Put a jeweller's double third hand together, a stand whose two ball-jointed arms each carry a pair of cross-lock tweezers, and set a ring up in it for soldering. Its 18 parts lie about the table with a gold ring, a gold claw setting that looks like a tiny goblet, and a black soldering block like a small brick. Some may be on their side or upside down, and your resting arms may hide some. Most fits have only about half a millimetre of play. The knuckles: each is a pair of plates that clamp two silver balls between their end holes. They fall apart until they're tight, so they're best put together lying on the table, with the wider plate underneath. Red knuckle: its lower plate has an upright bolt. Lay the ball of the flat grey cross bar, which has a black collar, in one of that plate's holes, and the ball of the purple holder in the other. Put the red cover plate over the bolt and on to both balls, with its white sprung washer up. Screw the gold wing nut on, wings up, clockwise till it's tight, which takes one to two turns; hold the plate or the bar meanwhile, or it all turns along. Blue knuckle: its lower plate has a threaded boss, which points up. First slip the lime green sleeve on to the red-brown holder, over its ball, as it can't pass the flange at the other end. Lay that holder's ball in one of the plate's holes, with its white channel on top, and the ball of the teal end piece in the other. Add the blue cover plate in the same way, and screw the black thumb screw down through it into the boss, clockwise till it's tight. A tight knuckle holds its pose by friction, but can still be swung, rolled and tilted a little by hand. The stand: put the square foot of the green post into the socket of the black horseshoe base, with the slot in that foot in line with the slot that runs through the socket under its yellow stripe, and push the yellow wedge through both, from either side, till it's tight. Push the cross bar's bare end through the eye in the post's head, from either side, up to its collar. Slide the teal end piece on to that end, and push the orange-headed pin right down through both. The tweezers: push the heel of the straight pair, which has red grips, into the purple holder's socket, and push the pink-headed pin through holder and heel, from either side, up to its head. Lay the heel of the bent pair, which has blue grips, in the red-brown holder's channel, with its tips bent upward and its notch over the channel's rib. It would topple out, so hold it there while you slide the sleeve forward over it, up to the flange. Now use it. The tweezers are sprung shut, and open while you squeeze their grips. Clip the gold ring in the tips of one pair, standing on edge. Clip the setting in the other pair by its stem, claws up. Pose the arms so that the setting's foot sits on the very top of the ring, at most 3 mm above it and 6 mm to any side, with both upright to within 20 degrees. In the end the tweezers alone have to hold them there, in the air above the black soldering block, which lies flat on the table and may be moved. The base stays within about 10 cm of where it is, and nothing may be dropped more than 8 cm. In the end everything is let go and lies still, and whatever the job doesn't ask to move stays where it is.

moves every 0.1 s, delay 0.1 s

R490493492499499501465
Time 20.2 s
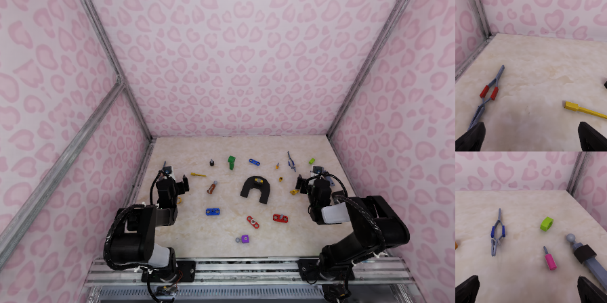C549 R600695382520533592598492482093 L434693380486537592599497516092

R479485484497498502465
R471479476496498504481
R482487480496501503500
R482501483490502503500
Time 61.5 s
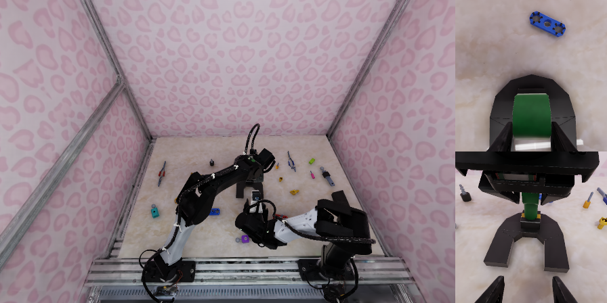C549 R528698352499535594600499501046 L527695383504587549600500492038

hold
hold
hold
R498496490496497500500 L492488493499502501487
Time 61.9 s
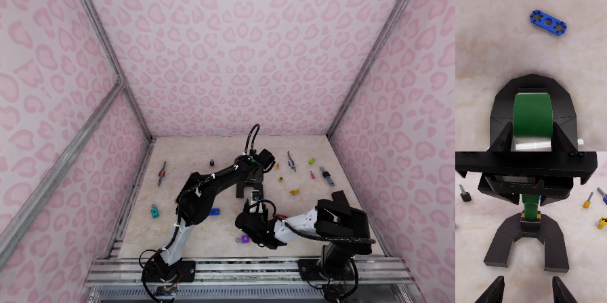C549 R528698352499535594600499501046 L527696383503587548600500492038

R496491480491495500500 L485477486499503502487
R495486472487493500500 L479468480499504504493
R493487478490494502500 L481470482499504504500
R495491479488494500500 L471463482499507508500
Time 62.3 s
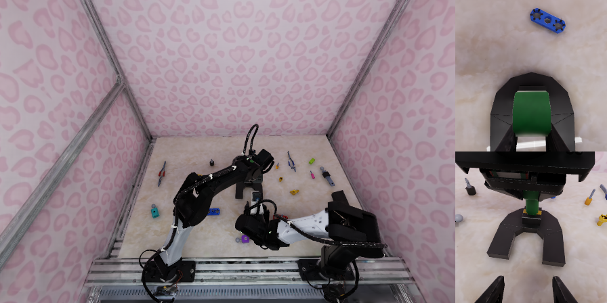C549 R527694348495541591600499505046 L526693381505588548600499491028

R498497478485493498500 L463459483499510511500
R495493476484491499500 L457458482498512514507
R492488472481489501500 L449456484498516517500
R491488469478488500500 L442456487499519520500
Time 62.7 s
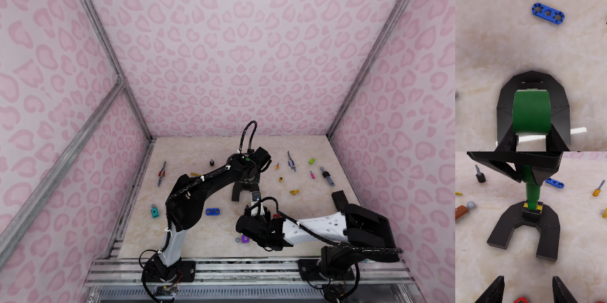C549 R526692342490552585599500512046 L521687376506589544599502483028

R494493475482490500500 L452469494500514517500
R495494473481490499500 L462484497498517517500
R496495471479489498500 L469496497495520518500
R492490468476487499500 L467498498494523519500
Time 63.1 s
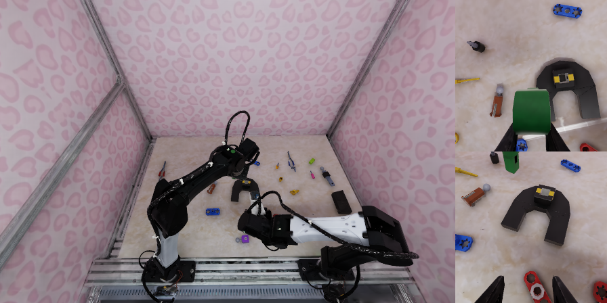C549 R524689336482566573598503521046 L506675374499590544594516470028

R490486465474485501500 L465494500494524518500
R492488464473485500500 L467492501494525517500
R493490463473484499500 L470492501494526516500
R494492464473483498500 L473494502493527516500
